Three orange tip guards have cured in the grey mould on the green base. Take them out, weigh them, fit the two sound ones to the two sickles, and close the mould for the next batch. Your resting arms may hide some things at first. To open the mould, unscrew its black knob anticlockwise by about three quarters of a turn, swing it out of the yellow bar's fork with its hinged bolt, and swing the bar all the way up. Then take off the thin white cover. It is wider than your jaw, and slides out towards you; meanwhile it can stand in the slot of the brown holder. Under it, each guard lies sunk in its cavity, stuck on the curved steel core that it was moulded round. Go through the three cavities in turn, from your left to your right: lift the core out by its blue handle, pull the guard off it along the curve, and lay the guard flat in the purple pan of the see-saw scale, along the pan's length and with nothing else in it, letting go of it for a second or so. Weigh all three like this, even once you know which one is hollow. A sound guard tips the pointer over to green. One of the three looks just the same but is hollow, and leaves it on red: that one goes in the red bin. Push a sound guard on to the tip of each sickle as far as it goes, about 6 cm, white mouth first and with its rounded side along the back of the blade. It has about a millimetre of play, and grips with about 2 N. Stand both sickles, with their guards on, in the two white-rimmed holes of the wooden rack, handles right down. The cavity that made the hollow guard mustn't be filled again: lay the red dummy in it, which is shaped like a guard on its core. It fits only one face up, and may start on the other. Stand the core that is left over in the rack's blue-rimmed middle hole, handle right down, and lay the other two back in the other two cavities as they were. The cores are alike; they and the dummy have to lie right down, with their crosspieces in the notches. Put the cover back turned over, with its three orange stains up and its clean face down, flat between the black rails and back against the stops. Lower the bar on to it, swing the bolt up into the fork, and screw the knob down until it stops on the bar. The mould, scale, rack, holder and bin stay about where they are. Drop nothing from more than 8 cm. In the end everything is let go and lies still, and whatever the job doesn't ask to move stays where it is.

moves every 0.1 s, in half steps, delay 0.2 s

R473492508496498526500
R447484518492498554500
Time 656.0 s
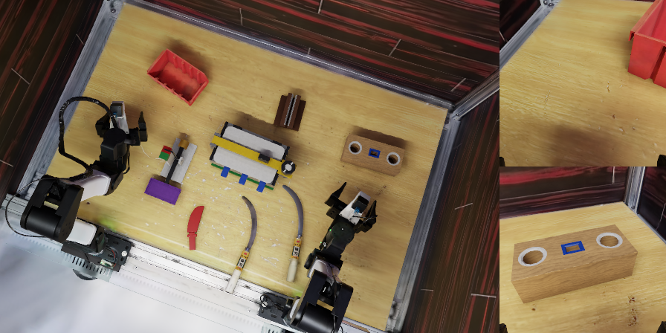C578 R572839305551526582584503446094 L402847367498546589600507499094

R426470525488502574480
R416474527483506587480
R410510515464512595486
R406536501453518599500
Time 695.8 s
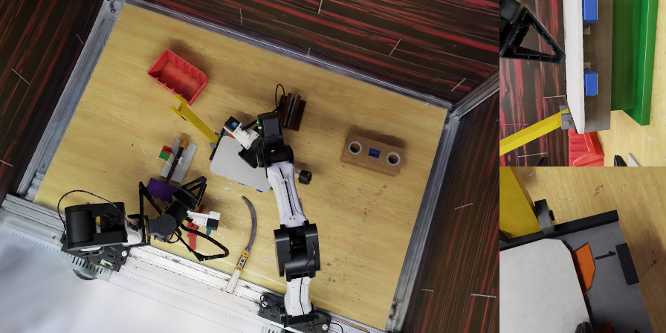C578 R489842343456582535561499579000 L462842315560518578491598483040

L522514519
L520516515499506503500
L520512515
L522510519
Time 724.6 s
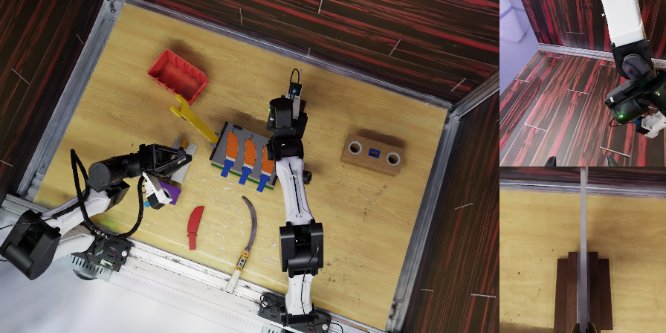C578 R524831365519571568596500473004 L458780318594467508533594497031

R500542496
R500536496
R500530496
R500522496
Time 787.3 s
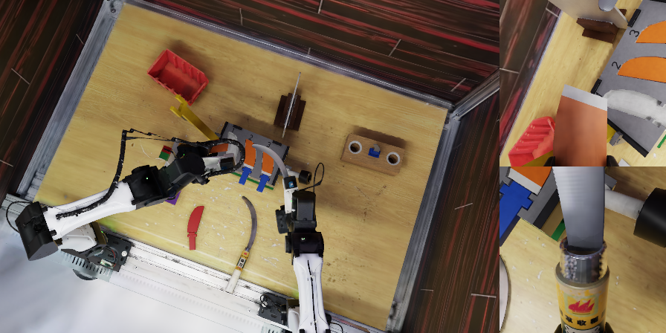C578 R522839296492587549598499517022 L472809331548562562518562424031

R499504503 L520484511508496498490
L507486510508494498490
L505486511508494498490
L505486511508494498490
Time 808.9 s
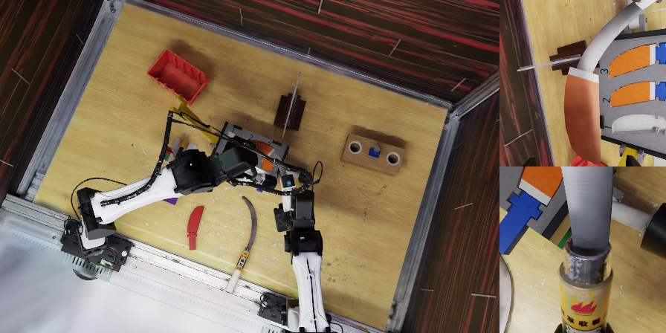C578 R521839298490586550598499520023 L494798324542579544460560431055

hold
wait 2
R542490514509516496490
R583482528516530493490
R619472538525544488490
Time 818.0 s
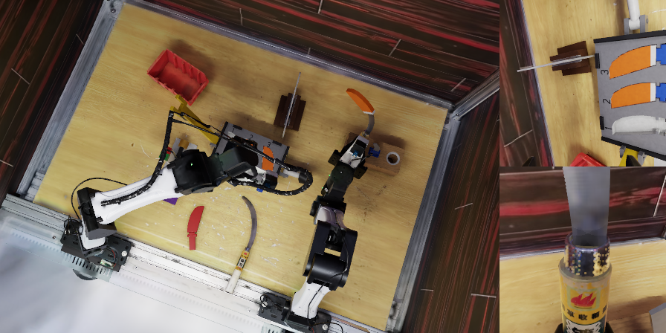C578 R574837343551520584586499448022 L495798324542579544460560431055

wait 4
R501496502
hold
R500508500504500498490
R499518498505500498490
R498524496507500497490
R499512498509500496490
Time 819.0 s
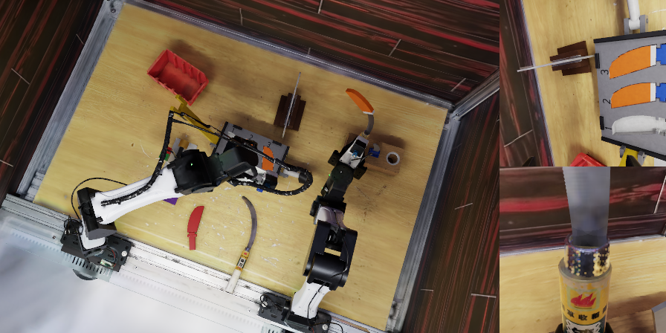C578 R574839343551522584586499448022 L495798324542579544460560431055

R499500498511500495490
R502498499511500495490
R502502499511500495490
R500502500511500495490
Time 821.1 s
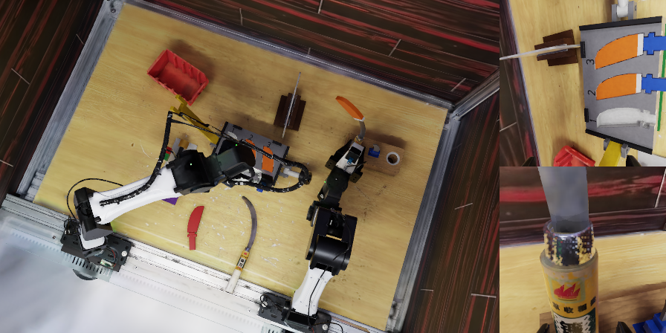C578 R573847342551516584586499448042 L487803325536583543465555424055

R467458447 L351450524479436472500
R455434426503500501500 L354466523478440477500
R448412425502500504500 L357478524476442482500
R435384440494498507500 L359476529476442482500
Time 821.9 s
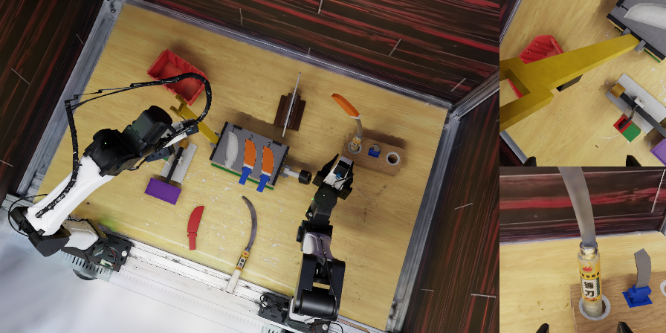C578 R559828327547522586588499453042 L440793339521586546532539414055

R375540458457502513500 L463476497492488486500
R381524455466504511500 L502480481498502490500
R383504456475506512500 L506480484500504491500
R386492457482510513500 L504478489503502492500
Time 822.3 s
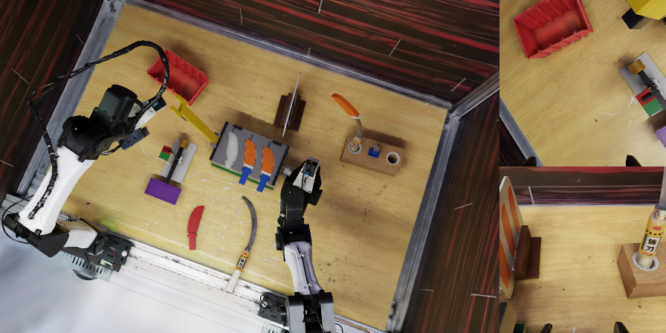C578 R534831322537542583592495461039 L425792345516589543551529419055

R388492457482512515500 L504478489504502494500
R387498459482516515500 L503478492504502494500
R389512463482516513500 L501482493505502496500
R390520462483518510500 L500490496
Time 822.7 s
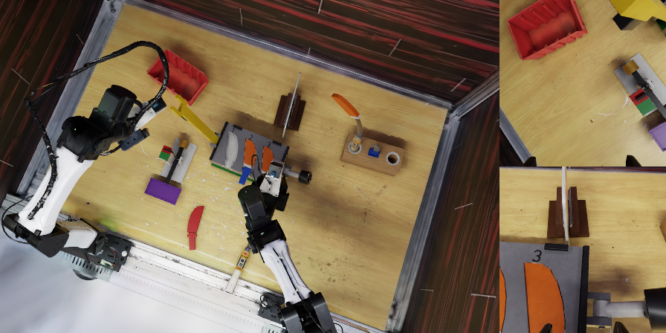C578 R510831318530554579594496467039 L425792344518589542551528418055

R390520462485518511500
R437506472493518508500
R481494482498516505500 L501504502
R515486489503516501500 L501504502
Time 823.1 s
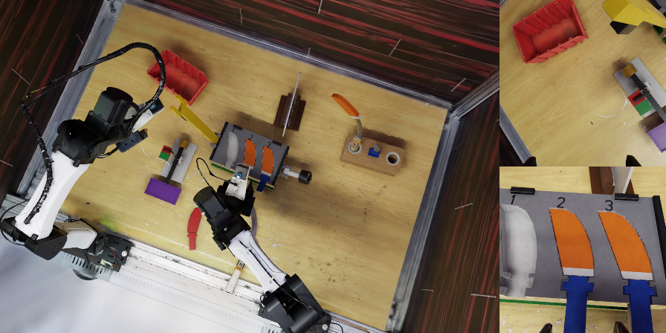C578 R488836313527564572594498467039 L425789343520588543551528419055

R519482498504514500500 L501504502
R515478504506510499500 L501504502
R511476506507508501500 L501504502
R510478507507506501500 L501504502
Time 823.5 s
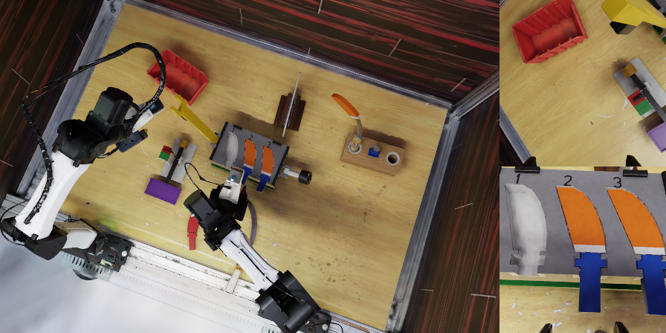C578 R486837311528566569593498464039 L425789343521588543551528419055

R506482504507504501500 L501504502
R503486503 L501504502
R501488502 L501504502
R500490500 L501504502
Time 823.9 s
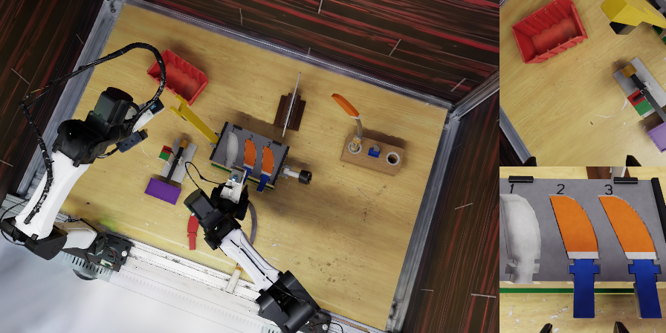C578 R487836311531565570592498461039 L425789343521588543551528419055

R498492501 L501504502
L499504503
L499504503
hold
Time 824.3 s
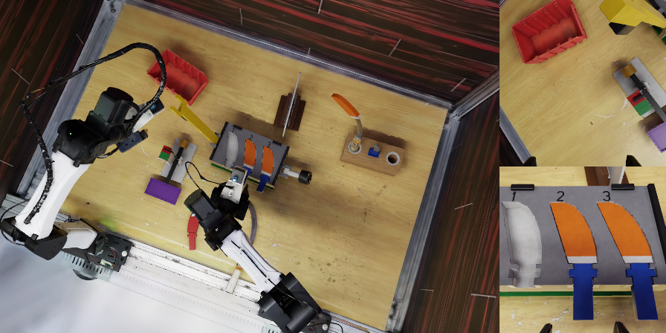C578 R487834312531564571592499461039 L426789343521588543551528419055

hold
hold
hold
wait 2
R500504500
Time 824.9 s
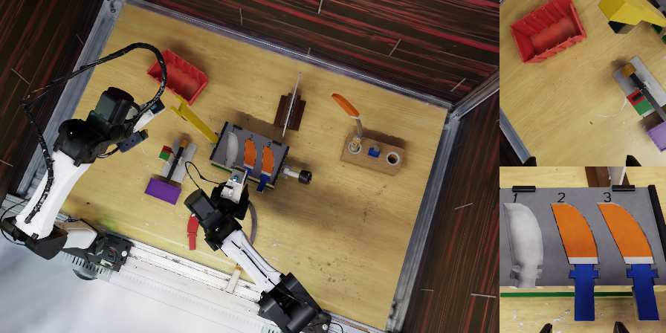C578 R487834312530564571592500461039 L426790343520588543550528418055

R502504499
R501504497
R501504497
R501504497
R503526503
R506542508
R506546508
R505550511
R500546513495498498500
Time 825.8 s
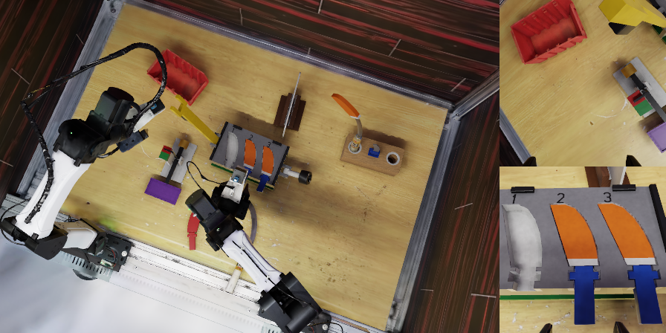C578 R488836312530563571592501460039 L426790343520588543550528418055

R501544511
R500542509495498498500
R500538509495498498500
R500536509495498498500
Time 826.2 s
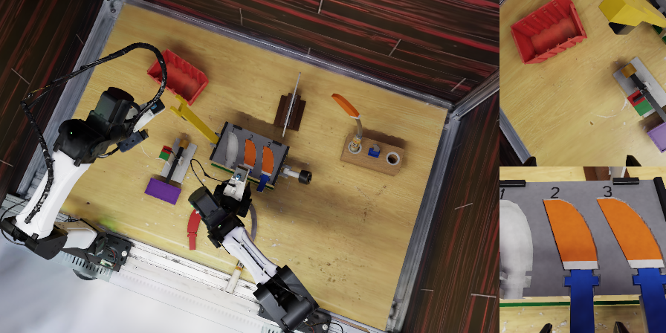C578 R489840314531563571591500460039 L426790343520588543550528418055

R502536510495496498500
R502534510495496498500
R501532506493496499500
R499530503493496499500
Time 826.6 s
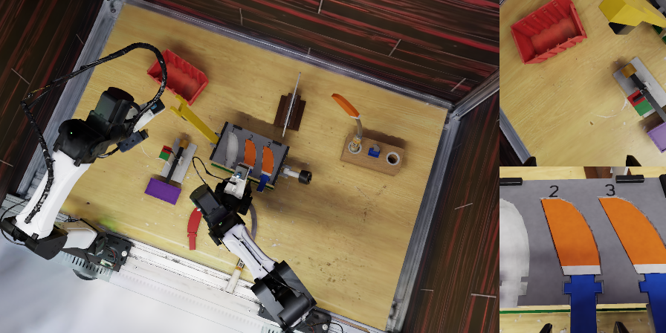C578 R490842316532562571591500459039 L426790343520588543550528418055

R497526499493496499500
R497524497494498501500
R498524496493498499500
R498524496493498499500
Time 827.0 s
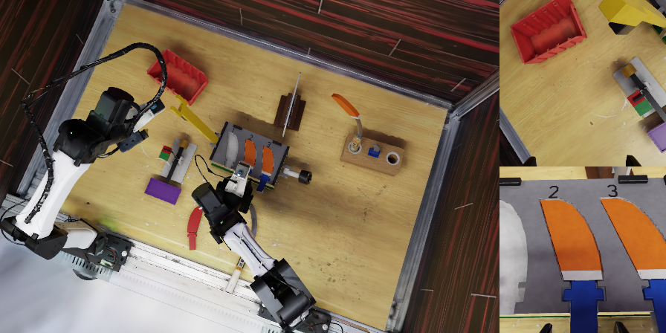C578 R490843317531563572592500460039 L426790343520588543550528418055

R500522496
R500514496
R499506498
hold
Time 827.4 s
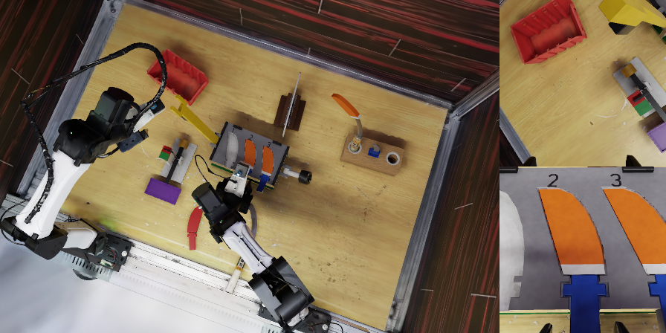C578 R490846317531564570592499461039 L426790343520588543550528418055

hold
hold
hold
R500498500502500499461
R500498500502500499461
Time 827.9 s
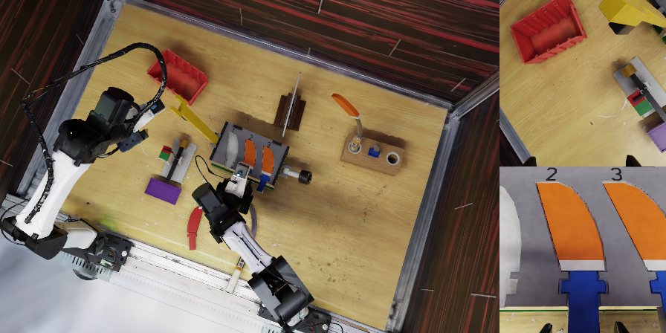C578 R490847317531565570592499461039 L426790343520588543550528418055

R501498502502500499482
R500498500502500499483
R500498500502500499483
R500486500
R500472500
R500460500
R500448500
R499448503
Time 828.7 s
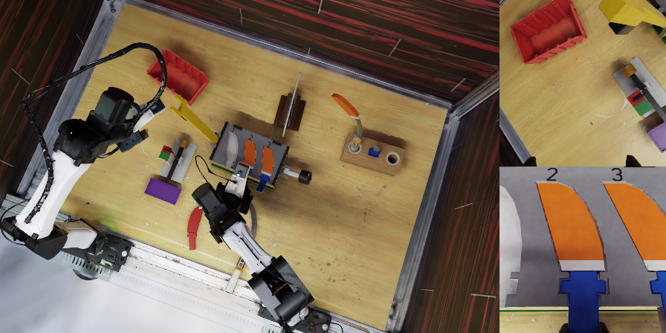C578 R490847317531565570592498461018 L426790343520588543550528418055

R499452503
R499456503505500502490
R499458503506502504490
R499458503506502504490
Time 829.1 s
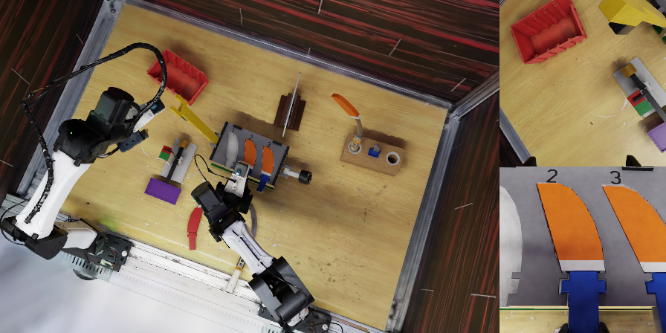C578 R490845317531566568592496461018 L426790343520588543550528418055

R499458503506502504490
R499462503506502504490
R499476503
R498490505
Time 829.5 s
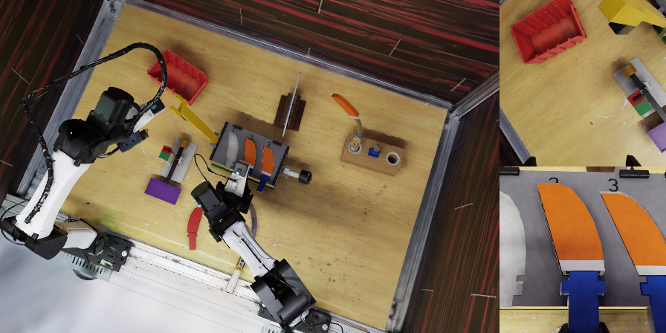C578 R490842316531566569592497461018 L426790343520588543550528418055

R500500504
R500502504
R498500505
R498500505
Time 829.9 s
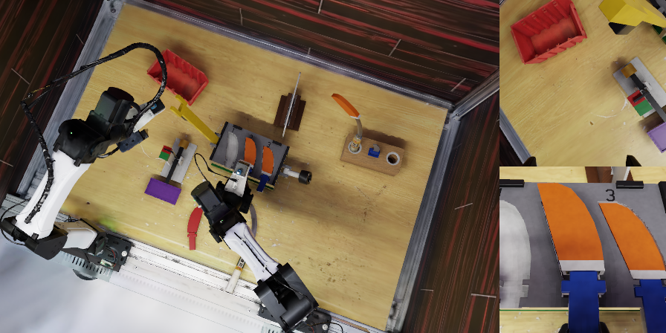C578 R490840316531565569592498461018 L426790343520588543550528418055

R498500505
R499502503
R499504503
R499504503
R500506500
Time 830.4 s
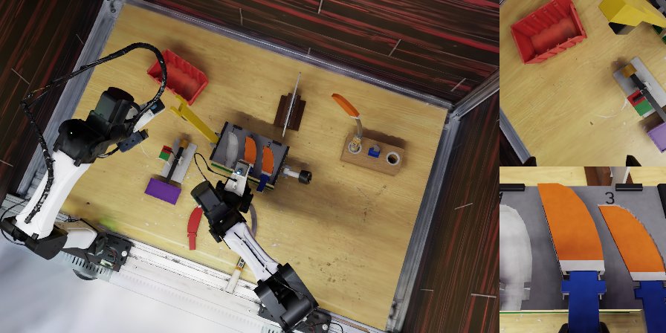C578 R490839317531565570592499461018 L426790343520588543550528418055

R500506500
R500506500
R502506499
R501504497
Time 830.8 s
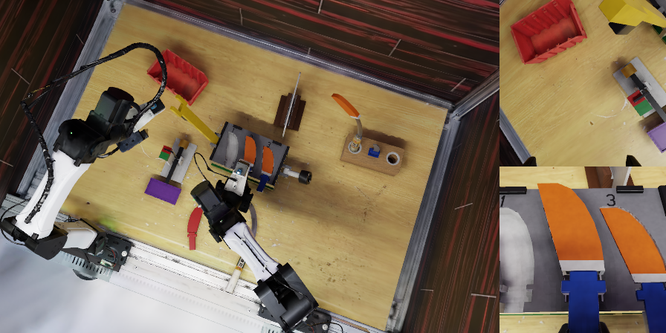C578 R490839317531564570592500460018 L426790343520588543550528418055

hold
hold
R487482486498470495490 L505516487488522499505
R474460472495444489490 L512532473477546497505
R459450464496418486490 L517548459468566493514
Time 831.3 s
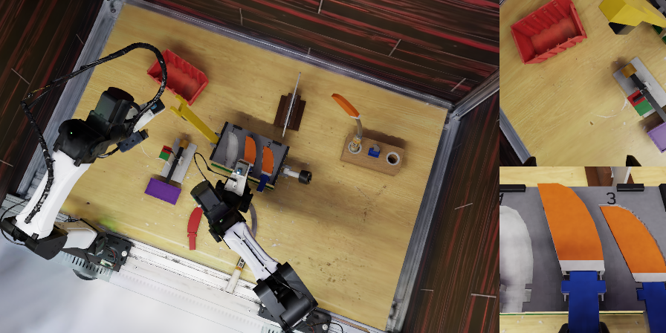C578 R490840317531564570592499461018 L426790343521588543550528418056

R446440468501406488490 L521554449466578487512
R426448477506398489490 L527554439467584476507
R410462477505392487490 L531548433472586467500
R398466478503390488490 L535546431477586454500
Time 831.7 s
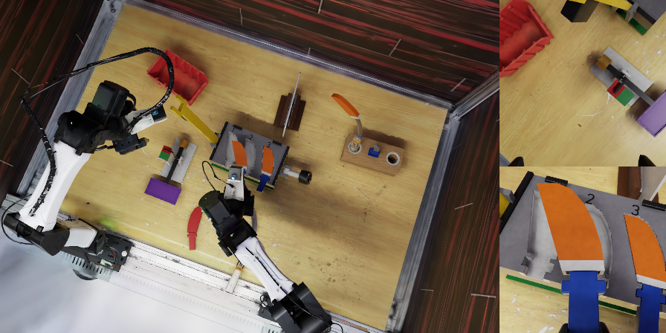C578 R486833312511564576599492492018 L426797340531592524527515405071

R393462476504388489490 L537542432481582445500
R388454476503388492490 L541538435489576432500
R384442476505386496490 L542530439496570423500
R407440485505414502490 L544526443505560414500
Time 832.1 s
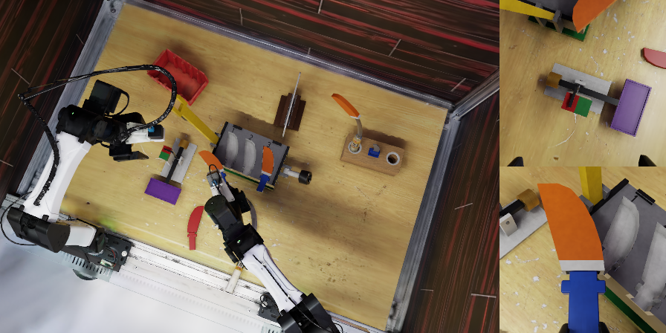C578 R475832310481566572591485538018 L428808332549587496492500400071

R438462484504442505490 L544518447513550408500
R467492480499464503490 L537498466515534427500
R480504480496476502490 L530476484515520447500
R483500486497482503490 L523460498512510464500
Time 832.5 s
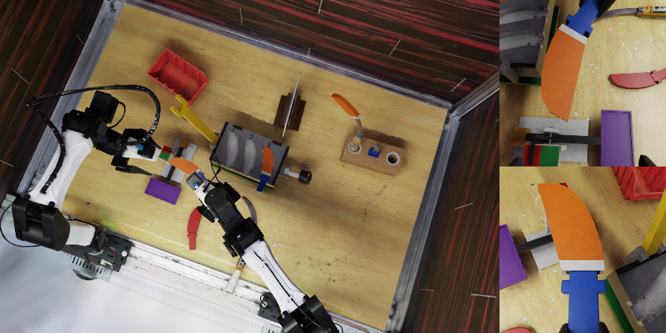C578 R464824309458565564573481566018 L431819323571567476466503406071

R484498490498486505490 L515468495504504476500
R487498491498490505490 L509474491499502483500
R490496493500492504490 L507478490496500486500
R494498496 L505482491495500489500
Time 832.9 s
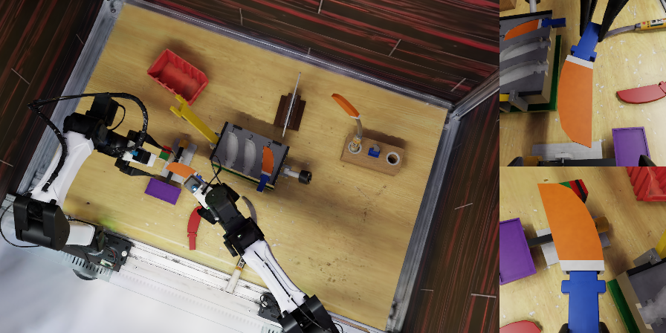C578 R463824308455566560568482571018 L434817323578558476461515409071

R497498499 L502486490495500494500
L500492491
L498496492
L498498496
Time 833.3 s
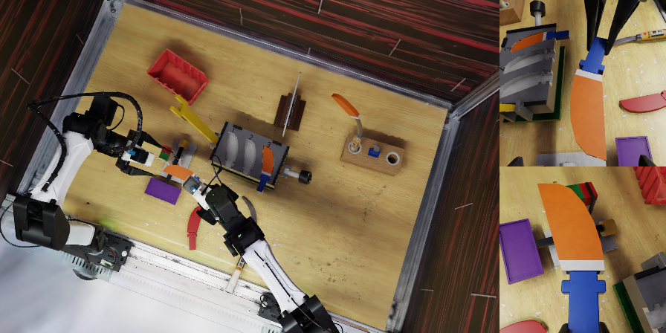C578 R462824307452566558566483573018 L435815322581553475461516409071

hold
hold
hold
hold
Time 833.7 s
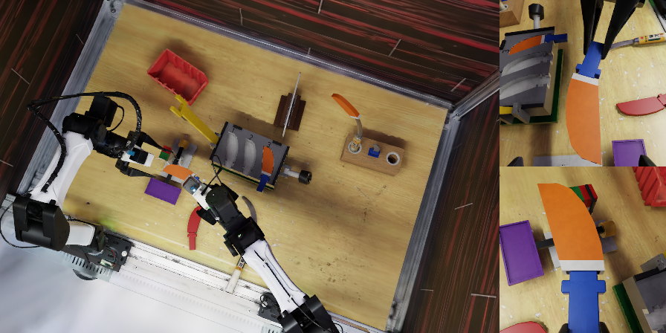C578 R462824307452565559566483573018 L435815321581553474461515409071

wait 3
L518514496
L531526490500498500500
L532528492
L536526497
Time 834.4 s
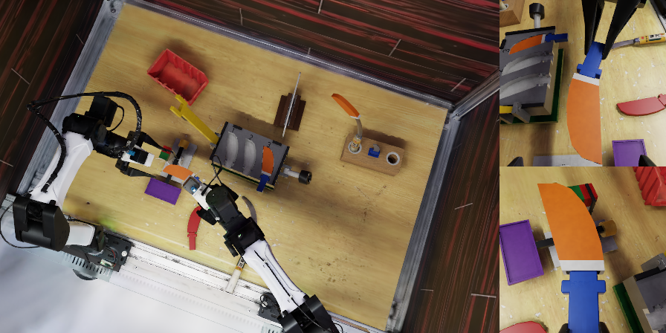C578 R462824307452565559566483573018 L435815321581553475462515409071

L536520506
L536522501
L531518501
L526514504
